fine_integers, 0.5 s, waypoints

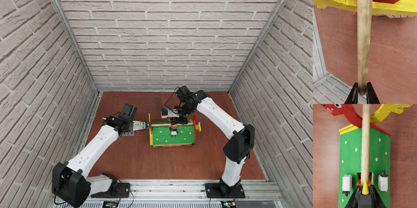R 314 -33 206, -1 45 -89, 100 8 2, 17. L 296 205 189, 50 -4 -86, -87 -5 -50, 11. Camera -118 65 903, 63 0 -78, 0 -100 0
31399,-3283,20622,-18784,-20494,-4683,1749,29635,20507,18937,-19814,19097,-5745,1134

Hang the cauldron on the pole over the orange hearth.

31813,-4124,20767,-19193,-20600,-4495,52,29644,20546,18935,-19815,19074,-5730,0
